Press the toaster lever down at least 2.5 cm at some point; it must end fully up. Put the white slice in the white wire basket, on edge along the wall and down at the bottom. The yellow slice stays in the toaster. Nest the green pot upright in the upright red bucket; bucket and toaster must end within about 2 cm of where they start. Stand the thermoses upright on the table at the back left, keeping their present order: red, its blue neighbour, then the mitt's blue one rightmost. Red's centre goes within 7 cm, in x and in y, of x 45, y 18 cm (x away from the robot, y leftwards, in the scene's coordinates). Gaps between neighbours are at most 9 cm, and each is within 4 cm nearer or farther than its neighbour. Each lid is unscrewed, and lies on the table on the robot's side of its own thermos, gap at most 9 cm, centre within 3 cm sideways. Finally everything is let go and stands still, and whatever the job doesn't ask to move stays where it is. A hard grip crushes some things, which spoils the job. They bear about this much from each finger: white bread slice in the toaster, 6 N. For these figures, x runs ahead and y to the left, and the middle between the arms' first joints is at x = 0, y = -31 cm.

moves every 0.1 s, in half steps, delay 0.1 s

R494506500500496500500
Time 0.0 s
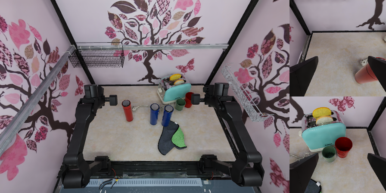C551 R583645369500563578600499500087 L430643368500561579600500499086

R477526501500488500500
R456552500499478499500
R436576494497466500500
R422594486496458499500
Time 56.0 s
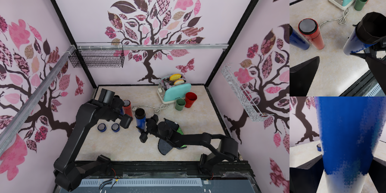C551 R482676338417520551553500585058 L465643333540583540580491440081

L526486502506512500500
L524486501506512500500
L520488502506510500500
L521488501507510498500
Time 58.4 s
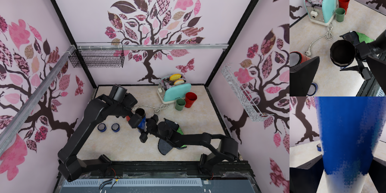C551 R482676338417520551553500585058 L482635334551576539561499421081

hold
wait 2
L504510504
L510520507
L513526510
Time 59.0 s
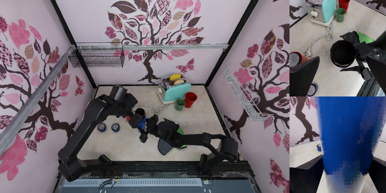C551 R482676338417520551553500585058 L482637335551577539561499421081

L509514505
L507516507
L510520507
L513526510
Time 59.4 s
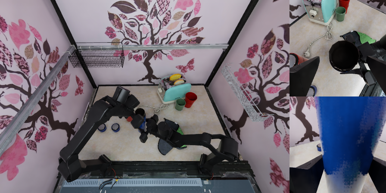C551 R482676338417520551553500585058 L484641336551577539561499421081

L509516505
L509516505
L512520508
L513524510
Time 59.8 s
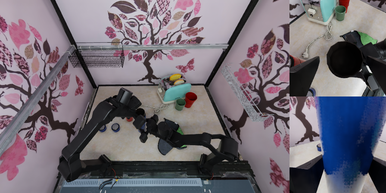C551 R482676338417520551553500585058 L486645338551576539561499421081

L507516507
L503508503500502500462
L500500500500502500462
L500500500500500500476
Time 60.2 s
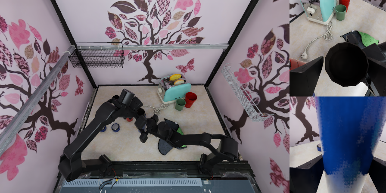C551 R482676338417520552553500585058 L487647339551576539561499421063

L500498500500500500485
L500502500500500500485
L500500500500500500485
R500500500500500500529
R500500500500500500529
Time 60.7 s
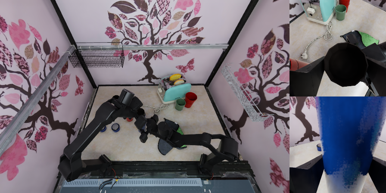C551 R482676338417520552553500585061 L487647339551577539561499421059

R499500499500498500522
hold
R501504501
hold
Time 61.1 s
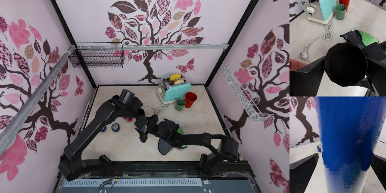C551 R481676338416519551552500585086 L487647338551577539561499421059

hold
R506498494
R513492493
R515490490
R515488493
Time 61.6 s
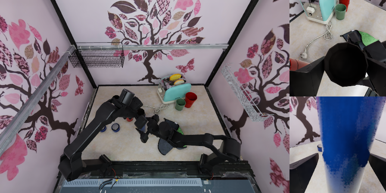C551 R483675337416519551552500585086 L487647338551577539561499421059

R514490491
R513492493
R511492494
R510492496
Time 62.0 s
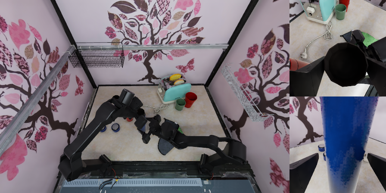C551 R486673336416519551552501585086 L487647338551577539561499421059

R508494494
R507494496
R508494497
R507494496
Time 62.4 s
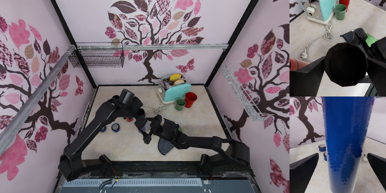C551 R487672335416519551552501585086 L487647338551577539561499421059

R507494496
R507494496
R507494496
R508496497
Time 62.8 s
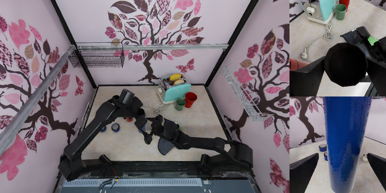C551 R488670334416519551552501585086 L487647338551577539561499421059

R508494497
R508496497
R507494496
R506496497
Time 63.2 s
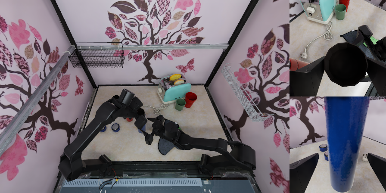C551 R490670333416519551552501585086 L487647338551577539561499421059

hold
hold
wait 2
L492500506500496500490
L467500523500484500490
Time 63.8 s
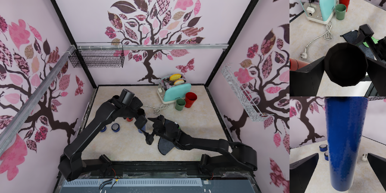C551 R490669333416519551552501585086 L487647339551577539561499421059

L430502544500466500490
L397502556500452500490
L368502560499440501490
L347500553499432501490
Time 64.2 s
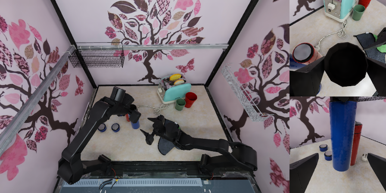C551 R490669333416519551552500585086 L472647347540577550579499439059

L334500538500428500490
L331502521500428500490
L337504502500430500490
L354502488500436500490
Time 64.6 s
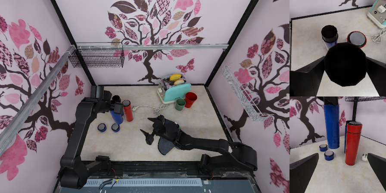C551 R490669333416519551552500585086 L439647354510577563599500484059

L378500477500444500490
L406502477500458500490
L444502483500476500490
L477502492500490500490
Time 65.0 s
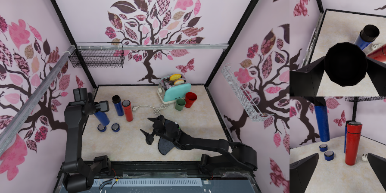C551 R490669333416519551552500585086 L416647351488577563598500519059

hold
hold
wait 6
L499506516
L489522555
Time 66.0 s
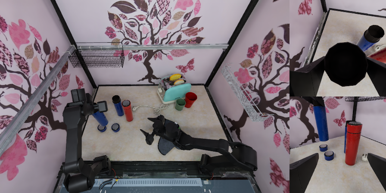C551 R490669333416519551552500585086 L415647350486577563598500521059

L477542600
L470562627
L472576628
L477574608
